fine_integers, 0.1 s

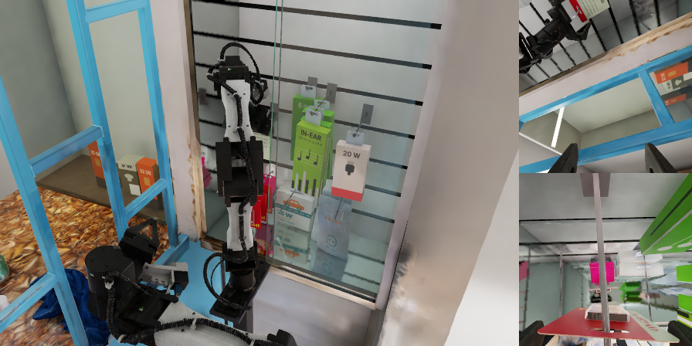R 78 -443 340, -7 -63 -78, -100 8 2, 93. L 122 9 299, 24 -97 3, 44 8 -90, 53. Camera -343 515 847, 33 -78 -53, -92 -39 0
7772,-44270,33983,17448,-18758,5972,9348,12197,887,29947,2035,18897,-18341,5330

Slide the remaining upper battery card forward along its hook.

7701,-44836,34488,16963,-18845,6307,9400,12195,886,29923,2024,18915,-18348,5372
